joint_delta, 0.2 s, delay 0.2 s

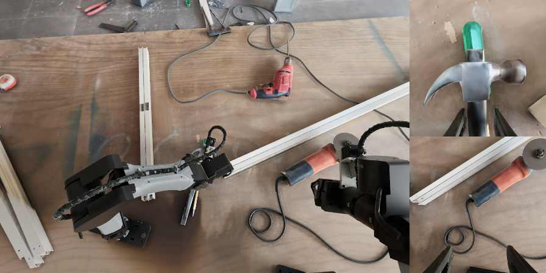R joints 20 66 77 -75 3 11, 235 -237 264, 44 10 -89, 15 -99 -3, 62. L joints -49 102 54 -28 -26 -42, 279 105 32, 47 13 -87, -2 -99 -15, 34. Camera 47 28 814, 40 11 -91, 26 -96 0

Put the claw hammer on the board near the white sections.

R500500500500500500499 L500502503493500500466
